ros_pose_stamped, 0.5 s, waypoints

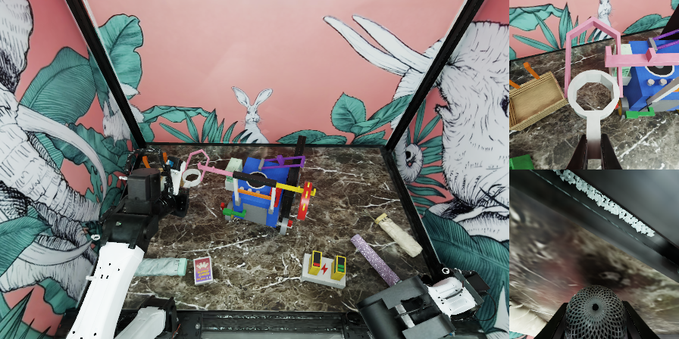R 99 -407 27, 34 5 -94, -49 86 -14, 47. L 298 255 275, 78 -21 -59, -28 -96 -2, 12. Camera -122 55 888, 63 0 -77, 0 -100 1
right_pose: {position: {x: 0.0986, y: -0.4072, z: 0.0270}, orientation: {x: -0.265, y: 0.948, z: -0.024, w: 0.174}}
right_gripper: {position: 0.0473}
left_pose: {position: {x: 0.2982, y: 0.2551, z: 0.2749}, orientation: {x: 0.883, y: -0.130, z: 0.448, w: 0.052}}
left_gripper: {position: 0.0117}

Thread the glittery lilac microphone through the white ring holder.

right_pose: {position: {x: 0.0986, y: -0.4072, z: 0.0271}, orientation: {x: -0.266, y: 0.948, z: -0.024, w: 0.174}}
right_gripper: {position: 0.0030}
left_pose: {position: {x: 0.2785, y: 0.2590, z: 0.2776}, orientation: {x: 0.881, y: -0.128, z: 0.451, w: 0.063}}
left_gripper: {position: 0.0000}
